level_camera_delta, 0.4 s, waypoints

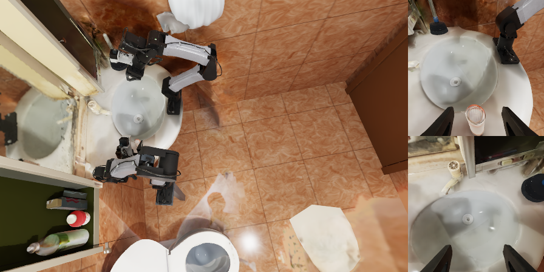R -339 828 622, -63 78 2, 4 1 100, 60. L -316 937 323, 9 35 93, 100 -1 -9, 59. Camera 1058, 0 94 35, 100 0 0

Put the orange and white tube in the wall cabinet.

R500500500500500500499 L490519503500499506498
